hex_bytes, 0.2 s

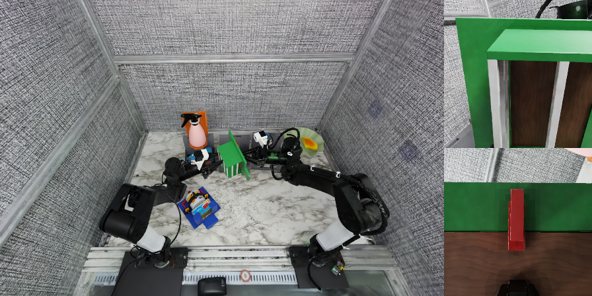R 79 590 478, -99 1 13, 5 96 27, 12. L -21 596 468, 92 -14 36, 39 24 -89, 33. Camera 856, -1 75 66, 100 2 0

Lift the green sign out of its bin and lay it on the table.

80C7FF8098058017EFFFF805800800800800800774
